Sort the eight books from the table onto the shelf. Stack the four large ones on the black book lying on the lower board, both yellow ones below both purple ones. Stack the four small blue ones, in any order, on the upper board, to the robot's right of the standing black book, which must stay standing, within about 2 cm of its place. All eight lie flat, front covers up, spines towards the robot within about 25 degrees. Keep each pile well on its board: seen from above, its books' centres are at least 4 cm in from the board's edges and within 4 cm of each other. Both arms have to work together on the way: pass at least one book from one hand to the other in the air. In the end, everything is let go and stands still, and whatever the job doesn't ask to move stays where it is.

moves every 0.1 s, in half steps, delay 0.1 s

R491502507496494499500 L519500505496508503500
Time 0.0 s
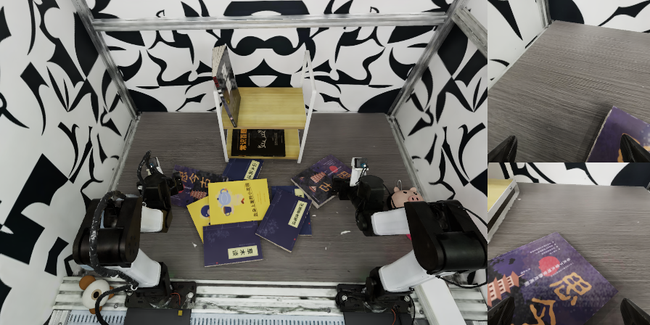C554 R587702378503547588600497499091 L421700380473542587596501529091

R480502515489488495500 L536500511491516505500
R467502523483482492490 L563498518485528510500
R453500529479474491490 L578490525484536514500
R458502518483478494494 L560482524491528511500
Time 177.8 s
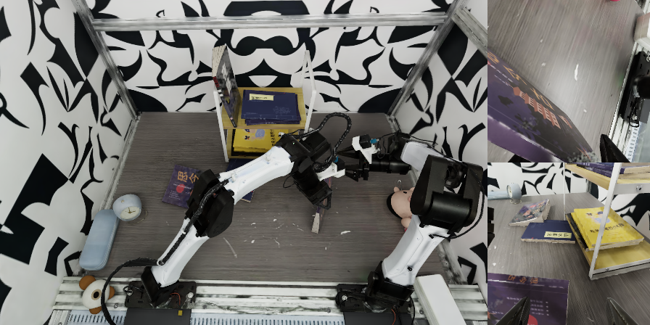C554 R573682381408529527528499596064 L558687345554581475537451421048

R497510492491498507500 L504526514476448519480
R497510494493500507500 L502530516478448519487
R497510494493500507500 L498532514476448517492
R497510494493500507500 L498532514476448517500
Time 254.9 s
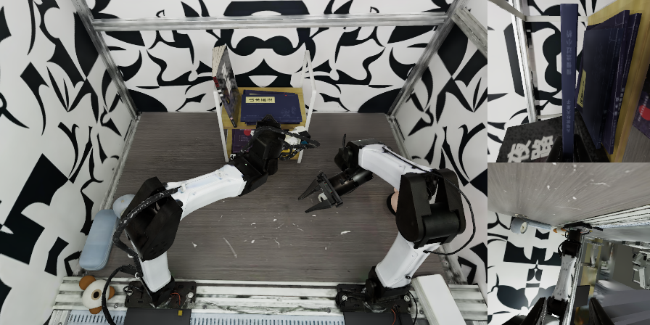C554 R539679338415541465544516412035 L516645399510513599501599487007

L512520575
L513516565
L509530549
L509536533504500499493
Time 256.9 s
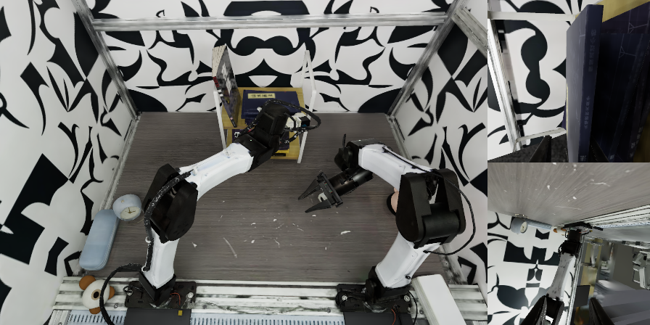C554 R539679338415541465544516412035 L518653411510528596499596472029

hold
L500490500
L500490500
L500490500
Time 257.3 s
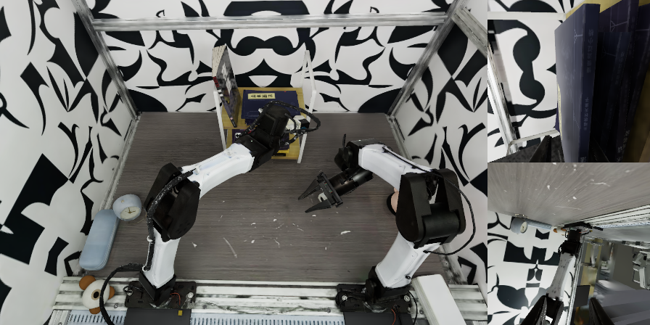C554 R539679338415541465544516412035 L518653411509529595499596471029

L500490500
L500490500
L500490500
L500490500
L500490500
L500492500
L500492500
L500494500
L500494500
hold
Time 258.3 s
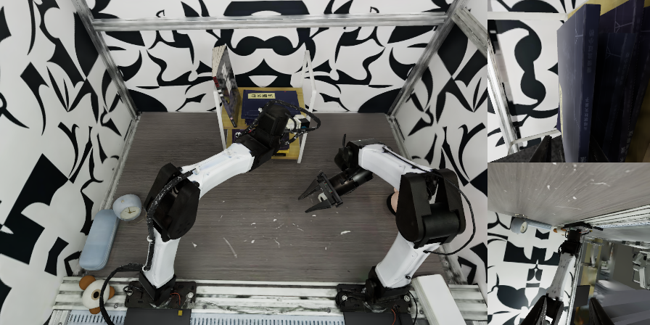C554 R539679338415541465544516412035 L519653411509528595499596472029

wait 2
L500500502488500500500
L500502502474500500500
L499512496464502501500
L498542486454502506500
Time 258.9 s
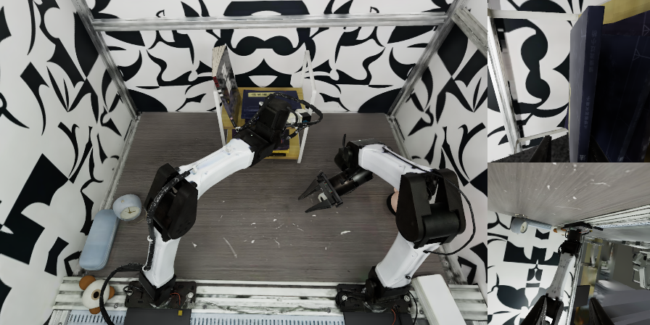C554 R539679338415541465544516412035 L519644412510529595504595470029

L497578466455504512500
L498592454459504514500
L498586430472504514500
L498566411483504510500
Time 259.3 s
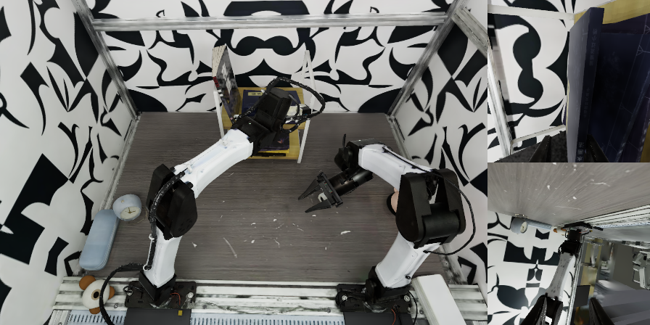C554 R539679338415541465544516412035 L518649409509542590503591458029

L498530395491504507500
L496484398
L493468420
L487482433
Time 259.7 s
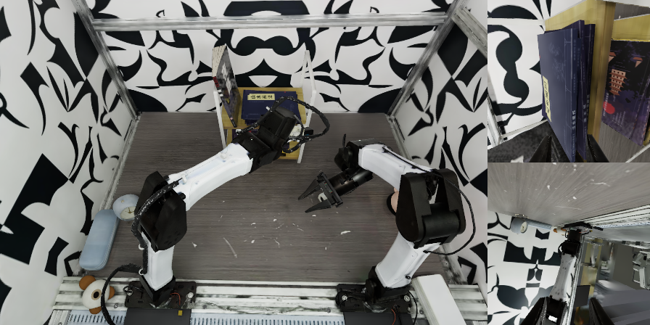C554 R539679338415541465544516412035 L519648394512543590500590457029

L486508441495496505500
L484526446491496509500
L483530450489496510500
L484526454489498510500
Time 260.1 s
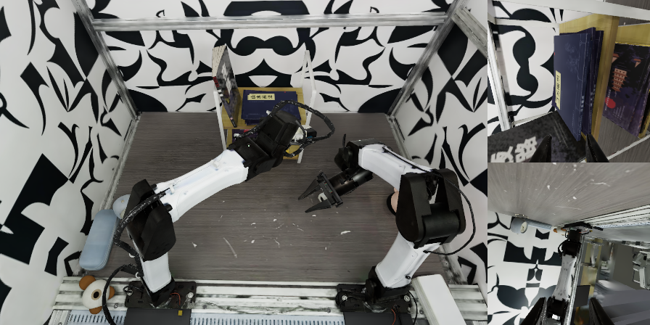C554 R539679338415541465544516412035 L519645388511541590503591458029

L484524460489500510500
L483524464489500510500
L485526466489500512500
L487530465489500512500
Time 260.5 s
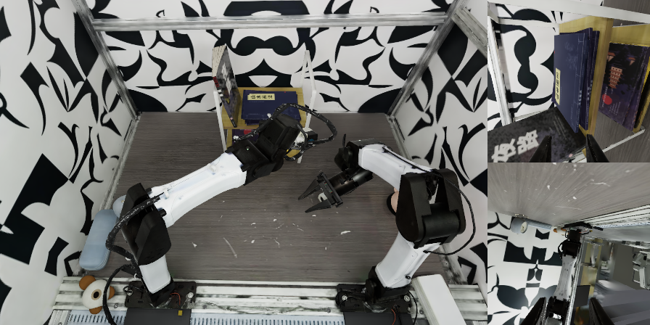C554 R539679338415541465544516412035 L518643385511541590504591458029

L487530463489500512500
L485530468491500511500
L485530476491500511500
L485530480491500511500
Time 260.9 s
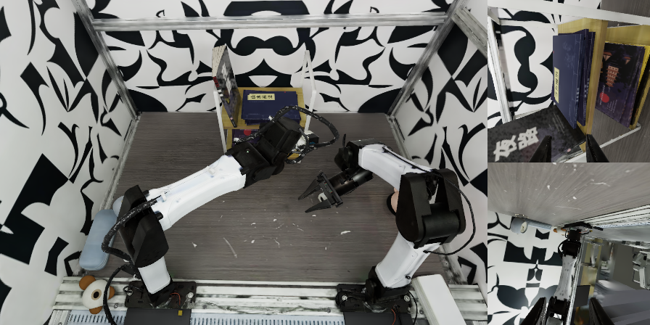C554 R539679338415541465544516412035 L518643382511542590504591458029

L488532484491500511500
L488532484491500511500
L488532484491500511500
L490528485491500509500
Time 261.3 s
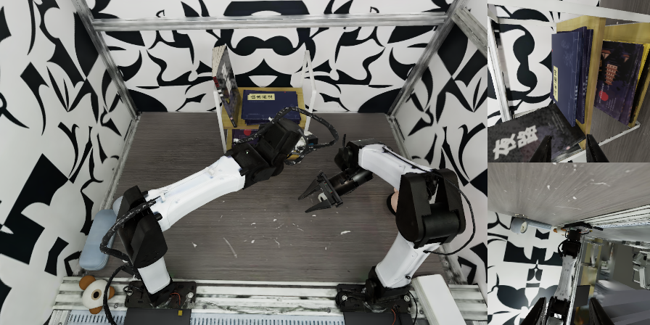C554 R539679338415541465544516412035 L517645381510543590502590456029

L495516491495500507500
L497506494
hold
hold
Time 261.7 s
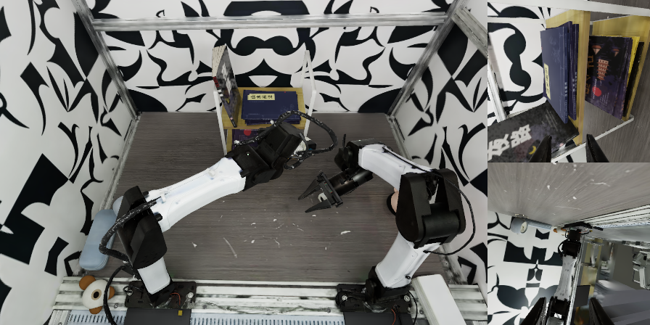C554 R539679338415541465544516412035 L517647380509546589499589454029

hold
hold
hold
hold
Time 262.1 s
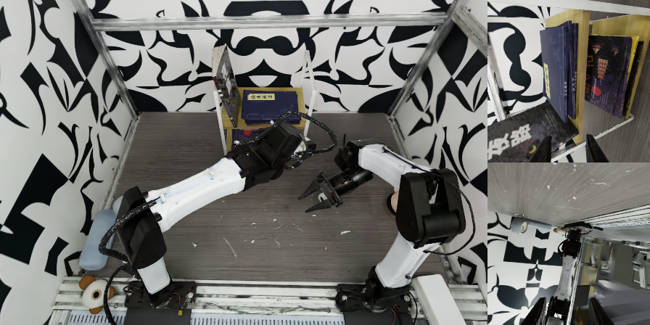C554 R539679338415541465544516412035 L517647380508546589499589454029

hold
hold
hold
hold
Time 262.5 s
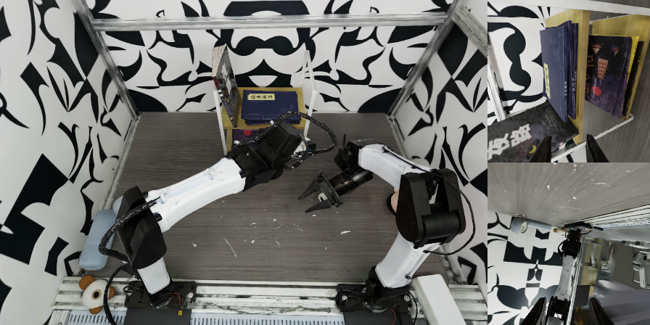C554 R539679338415541465544516412035 L517647380508546589499589454029

hold
hold
hold
hold
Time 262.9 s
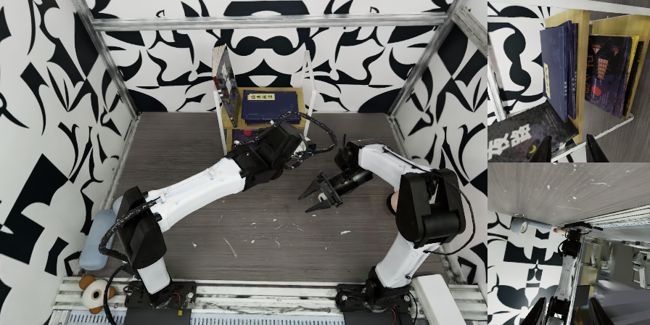C554 R539679338415541465544516412035 L517647380508546589499589454029

done
